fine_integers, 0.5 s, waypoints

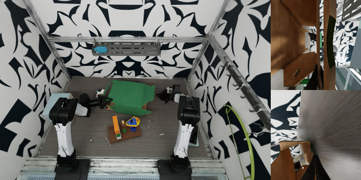R 518 -255 44, 52 63 -58, -38 -44 -82, 0. L 411 113 126, 22 -97 0, 1 0 100, 2. Camera -114 -63 914, 62 0 -78, 1 -100 1
51791,-25488,4429,-20757,7642,-3823,0,41095,11257,12567,15669,1846,1687,248

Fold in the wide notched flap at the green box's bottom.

51969,-25576,3885,-20888,7846,-3884,0,41095,11259,12573,15670,1848,1685,0
